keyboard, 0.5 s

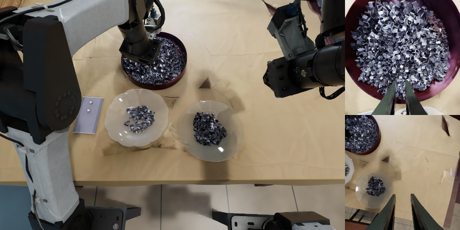R 210 356 241, -6 88 47, 96 -8 28, 32. L -89 498 398, 7 98 16, 93 -1 -37, 19. Camera 549, -2 92 40, 100 2 0

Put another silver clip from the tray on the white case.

L> d1 f5 w2
